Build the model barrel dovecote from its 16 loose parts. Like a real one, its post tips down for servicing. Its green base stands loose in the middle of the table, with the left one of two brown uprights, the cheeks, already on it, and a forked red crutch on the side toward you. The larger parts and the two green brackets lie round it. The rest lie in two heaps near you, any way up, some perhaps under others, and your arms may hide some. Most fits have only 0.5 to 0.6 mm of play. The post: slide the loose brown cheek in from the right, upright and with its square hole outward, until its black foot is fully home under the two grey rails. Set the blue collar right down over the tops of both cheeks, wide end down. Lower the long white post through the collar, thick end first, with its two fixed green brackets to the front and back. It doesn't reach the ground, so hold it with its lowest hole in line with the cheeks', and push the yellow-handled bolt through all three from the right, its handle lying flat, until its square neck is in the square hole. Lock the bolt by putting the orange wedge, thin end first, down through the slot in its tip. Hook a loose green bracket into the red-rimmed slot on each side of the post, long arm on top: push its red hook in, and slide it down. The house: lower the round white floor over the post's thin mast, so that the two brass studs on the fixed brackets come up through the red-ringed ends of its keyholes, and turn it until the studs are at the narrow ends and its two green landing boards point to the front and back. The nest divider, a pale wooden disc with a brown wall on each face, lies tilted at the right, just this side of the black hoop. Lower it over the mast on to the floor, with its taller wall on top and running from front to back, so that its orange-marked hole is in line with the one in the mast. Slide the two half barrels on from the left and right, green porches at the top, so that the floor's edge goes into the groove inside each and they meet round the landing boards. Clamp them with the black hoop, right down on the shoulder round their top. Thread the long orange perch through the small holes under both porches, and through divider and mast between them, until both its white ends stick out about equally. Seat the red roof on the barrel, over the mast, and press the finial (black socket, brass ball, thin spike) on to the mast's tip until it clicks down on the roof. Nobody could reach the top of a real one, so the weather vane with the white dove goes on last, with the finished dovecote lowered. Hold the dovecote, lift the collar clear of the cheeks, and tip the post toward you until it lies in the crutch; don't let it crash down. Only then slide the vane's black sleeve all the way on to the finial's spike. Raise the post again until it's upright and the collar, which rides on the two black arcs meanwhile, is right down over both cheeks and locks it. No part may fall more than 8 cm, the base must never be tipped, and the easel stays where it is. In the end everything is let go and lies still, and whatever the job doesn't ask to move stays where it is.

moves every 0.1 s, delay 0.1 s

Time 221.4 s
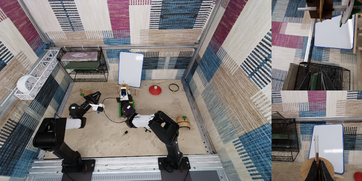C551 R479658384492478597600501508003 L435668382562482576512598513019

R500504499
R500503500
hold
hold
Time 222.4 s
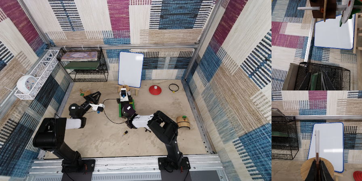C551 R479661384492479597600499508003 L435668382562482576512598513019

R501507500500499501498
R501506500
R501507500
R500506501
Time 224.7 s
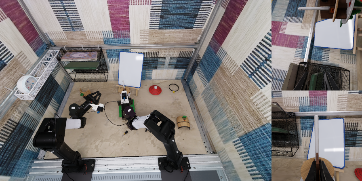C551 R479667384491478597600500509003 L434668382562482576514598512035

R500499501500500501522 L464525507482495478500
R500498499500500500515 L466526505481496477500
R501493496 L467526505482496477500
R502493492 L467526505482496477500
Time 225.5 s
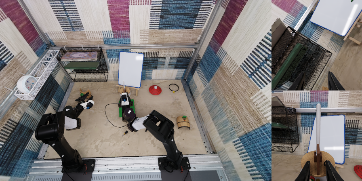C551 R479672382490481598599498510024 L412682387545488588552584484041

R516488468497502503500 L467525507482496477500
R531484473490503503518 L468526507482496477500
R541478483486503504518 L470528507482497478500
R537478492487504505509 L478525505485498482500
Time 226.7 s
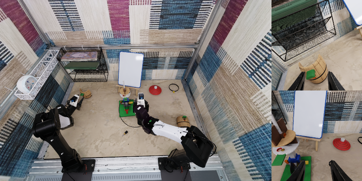C551 R507675371494524597600502505042 L387696393530504595588538471041

R532509491482499500500 L484524505488496484500
R533505490482499501500 L485523505488495483500
R533502490481499502500 L488523505488494482500
R528497492485499502500 L489520505489494484500
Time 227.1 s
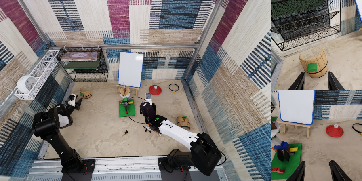C551 R519682369497545589600501503042 L383700395528509596593522471041

R530496492485499502500 L489519506490493484500
R531498491483499502500 L491519507490493485500
R527496492486498502500 L492518506491493487500
R530495492485498502500 L495515504493495491500
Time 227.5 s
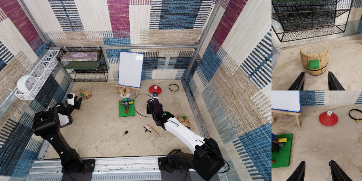C551 R531686367499562578600503499042 L381703397524513596597506475041

R531497490484497501500 L497513502496497494500
R526494491486496500500 L498511501497498497500
R528497492486496500500 L499510501498499498500
R530502491483495499500 L499507501
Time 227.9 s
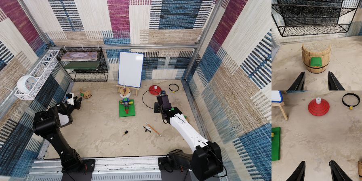C551 R543688366500575566600505495042 L380705397522515596597500478041

R526502492485495499500 L499507501
R529501492484495499500 L499505501
R529501490483494499500 L499503501
R526499492485494499500
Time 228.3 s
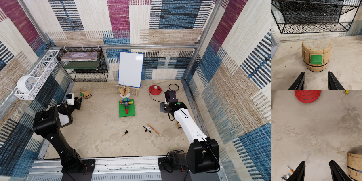C551 R554693364500587550600504492042 L379707397522516596598498478041

R530500491485495499500
R531501490484494500500
R527499492486494500500
R530501491485495499500
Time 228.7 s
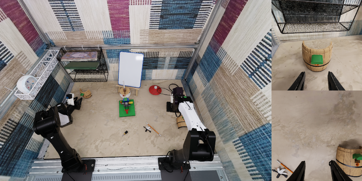C551 R565696362500595533599504490042 L379707397522516596598498478041

R531501489483494499500
R528500491484494499500
R532501489483495499500
R530500487483495499500
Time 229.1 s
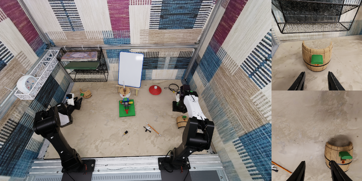C551 R576700361499599515599502489042 L379707397522516596598498478041

R529500487484495499500
R520497489488495499500
R516495489490495499500
R515493490491495498500
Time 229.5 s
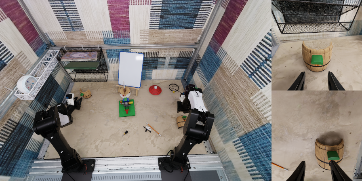C551 R584704360498600501599502488042 L379707397522516596598499478041

R517494492491496498500
R516495491491496498500
R513494491492496498500
R511493491493496498500
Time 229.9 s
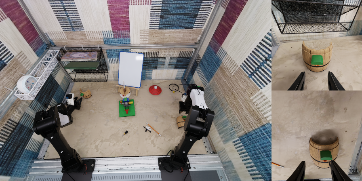C551 R589705359498600493599502489042 L379707397521516596598499478041

R511492492494496499500
R511492493494496499500
R511493493494496499500
R507492493495496499500
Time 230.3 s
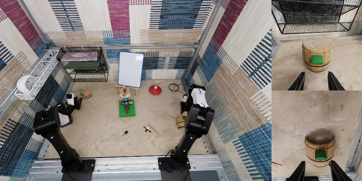C551 R592706358498599488599501489042 L379707397522516596598499478041

R504491493497496499500
R502490494498496499500
R502490495498497499500
R502490495498497499500
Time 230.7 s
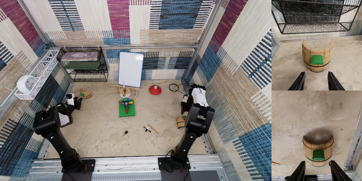C551 R592706358498599486599501489042 L379707397522516596598499478041

R502490495499497498500
R502492496499497499500
R501494497
R501494498
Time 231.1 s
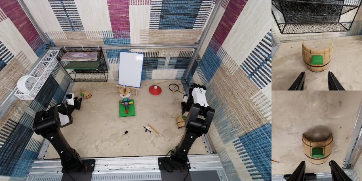C551 R593705357498599484600500491042 L379707397522516596598499478041

R501495500
R500497500
R500497501
R500497501
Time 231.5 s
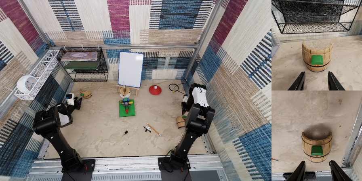C551 R593704356499599483600500492042 L379707397522516596598499478041

R500498501
R500498501
R500498501
hold
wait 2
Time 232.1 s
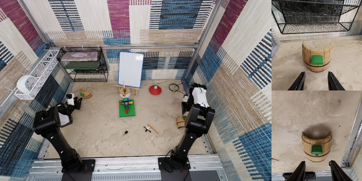C551 R593704356499599484600500493042 L379707397522516596598499478041

hold
R499504500 L502501508
R499508499 L503502515
R498512498 L504504521
R497516496 L504507521
R498519497 L502509517498498499500
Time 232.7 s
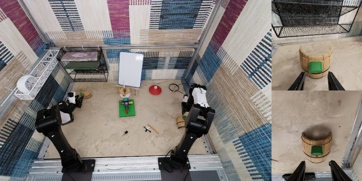C551 R593705356499599484600500493042 L381706402523514596597500476041

R499520498 L500509514497497499500
R499520499 L499508510497497498500
R500520498 L498507508497497498500
R500518498 L498507504497498498500
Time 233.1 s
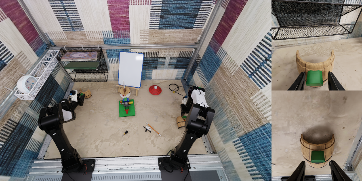C551 R592710355499599484600500493042 L382707407523514596597501477041

R500517499 L497507502497498499500
R501514499 L497507500497498499500
R500513499 L498506500497498499500
R500510498 L498506500497499499460
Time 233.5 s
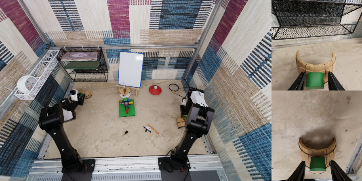C551 R593713355499599485600500492042 L382708408522514596597500477041

R499509498 L498506500497499499460
R499508497 L499505500498499499475
R499507497 L499505499498499499475
R499507496 L499504499498499499475
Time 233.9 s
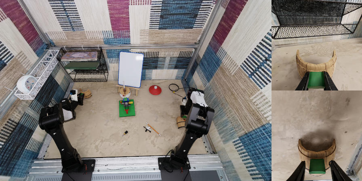C551 R593713355500599486600499492042 L382708408522515596598500478026

R499507496 L499497499
R499506497 L499490499
R499504498499500500460 L499483498
R500503500499500500460 L499477498
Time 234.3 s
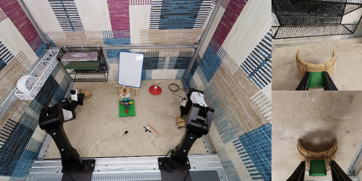C551 R593715354499599485600500492033 L382708408522516596598499478026

R500502499499500500476 L499478498
R499497499499500500476 L499480499
R499492499499500500476 L500480500504500501490
R499489499 L500481500504500502490
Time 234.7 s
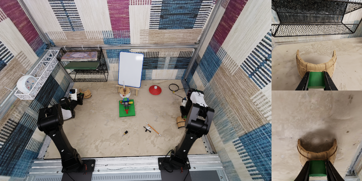C551 R593715354499599485600499492025 L382707408521520596598497479026

R499489499 L500481500504500502490
R499486500 L499481500504500502490
R499485501 L499481500505500502490
R499483501 L500484501505501502490
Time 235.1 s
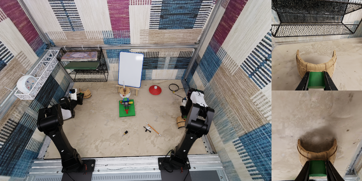C551 R592714354499599484600500492025 L382706408521520596598497479026

R499482500 L500489501504501501490
R499483500 L501493500503501501490
R499485500 L501494501503501501490
R499487500 L501495500
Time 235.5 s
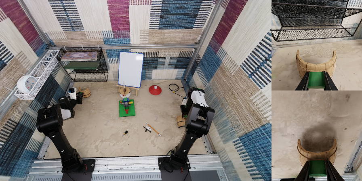C551 R593711354499599484600500492025 L382703408521518596598498479026

R499489500 L501496500
R499490500 L502498500
R499490500
R500491500
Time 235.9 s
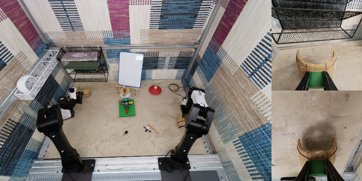C551 R592710354499599483600500492026 L382702408521516596598499479026

R500493500
R500496500
hold
hold
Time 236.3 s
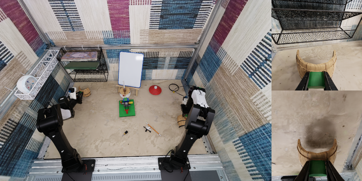C551 R592708354499599484600500492026 L382702408522516596598499478026

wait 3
R491497505504496504490 L514496496499507500490
R481493509507492508490 L528490493499513500490
R477491511509491509490 L533487491499516500490
R470490514511488512490 L539486490499519500490
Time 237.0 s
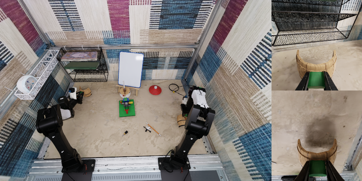C551 R591707355498599486600502494026 L385699407527515595596499473026

R467491515512486514490 L543490488498521500490
R468494514511486514490 L539496488496519499490
R467494515512486514490 L541495487496520499490
R465494515512485515490 L542494486496521500490
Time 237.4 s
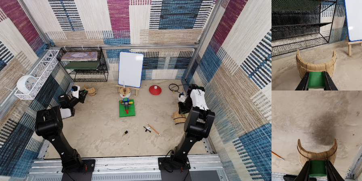C551 R584702358489599496599511505026 L397693405544513589589500455026

R467495514512486514490 L538494487496520500490
R466494515512486514490 L540491488497521500490
R465493515513485515490 L541488489497521500490
R467494514512486514490 L536487491498519500490
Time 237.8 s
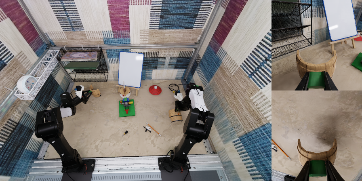C551 R575699362479598504596520519026 L409690401561515578579499438026

R466493515513486515490 L538485490498520500490
R464492515513485515490 L538484489498521500490
R467492515513486514490 L535487489498519500490
R465491515513486515490 L538486487498520500490
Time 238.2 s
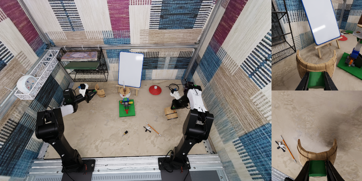C551 R567696365468594510591527532026 L421685398575515565565500424026

R465489516514486515490 L539486485497521500490
R467489515513486515490 L535487487497520500490
R465488516515486515490 L537486485496520499490
R464486517516485516490 L538486483496521499490
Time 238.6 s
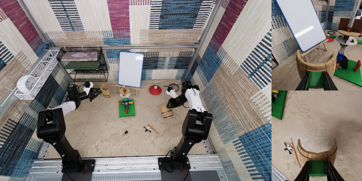C551 R560694368457589514583533544026 L433680395586515549550501413026

R466486517515486515490 L534489484495520499490
R464485517515485516490 L535485486497520499490
R462483518516485517490 L535485489497519499490
R467485518515486515490 L529492491496516499490
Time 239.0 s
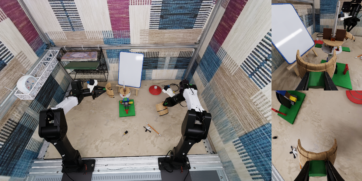C551 R551691371446582518574536557026 L444672392593514533532504405026

R464483520516485517490 L525501491494514499490
R461483522518484518490 L520509491491512499490
R455482524519482521490 L517511492491511499490
R453483524519480522490 L514509494492510499490
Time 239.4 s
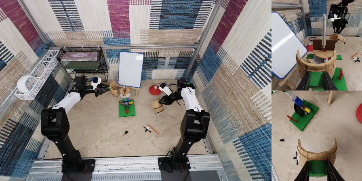C551 R542685374435573520562536570026 L452667390597514520520507402026

R453481525520480523490 L515507494492509499490
R453479524520480523490 L515507494492508499490
R453478522520480523490 L516508495492507499490
R454478521520480523490 L517509496492506499490
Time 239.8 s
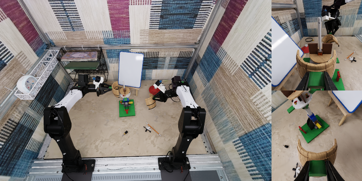C551 R530681379421559518543532585026 L456665389598515514513507401026

R455479519519480523490 L517510498493505499490
R456480518519480523490 L517510500493503499490
R456480517518480523490 L511510502493502499490
R457479515518480523490 L506510503493501499490
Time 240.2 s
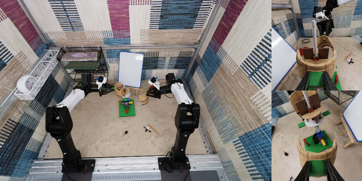C551 R518675385411544511523523595026 L462665388598515510509506401026

R459481515517480522490 L501513504493500500490
R463483514516482521490 L501514503493500500490
R471488511511486518490 L500514503493500500490
R475492505507488515490 L500514503493500500490
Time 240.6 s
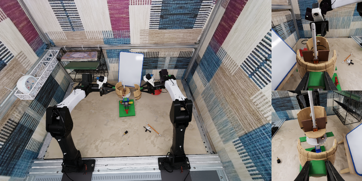C551 R507670391404529502504507600026 L462664388599514509509505401026

R478494503505490513490 L500513503494500500490
R479495502505491512490 L500509501496501500490
R484498501503493511490 L500503500
R486500501502494510490
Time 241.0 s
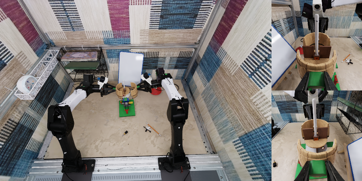C551 R501667392403523496496501600026 L462668389598515509509500400026

R487501502501495509490 L501496499
R487502502500496508490 L501496499
R486503501499496507490 L500497499
R486504500499496506490 L500498499
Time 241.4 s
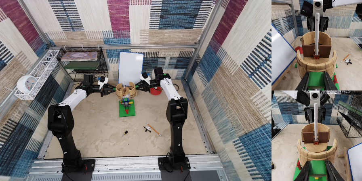C551 R499666392402521495494499600026 L462668389598515508509499400026

R486501499499496506490 L500497499
R489501499499497506490 L501498499
R492502499499497506490
R495499498500497506490
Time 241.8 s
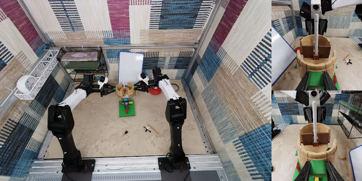C551 R496668392402520494494501600026 L463668389599515508508500400026

R496493498502497506490
R496494497502497506490
R496494496502497506490
R497494496502497505490
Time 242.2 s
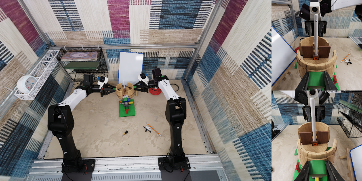C551 R496669393402519494494501600026 L463668389599515508508500400026

R497491497502497504490
R498492498502498502490
R499494499
R500497500
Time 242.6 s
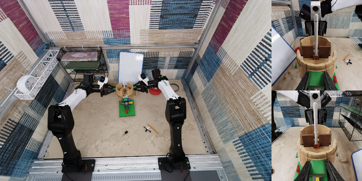C551 R495668392402515492492500600026 L463668389599515508508500400026

hold
hold
R500503501
R500504501
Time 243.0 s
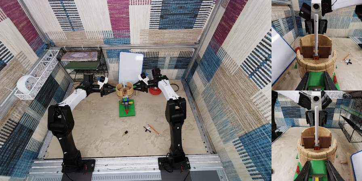C551 R495666392402515491491499600026 L463668389599515508508500400026

R500504501
R500504501
R500504501
R500504501
R500503501
R499503501 L501499501
R497503501 L503498501
R497503501 L503498501
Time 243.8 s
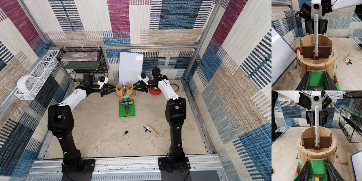C551 R495666391402515491491499600026 L463668389599515508508500400026

R497503501 L503498501
R499504501 L502499501
R500504501 L501499502
R500504501
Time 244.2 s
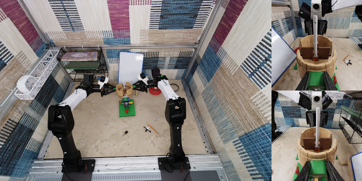C551 R494666392402515491490498600026 L463667389599514508508500400026

R500505500
R501504500
hold
L500502501
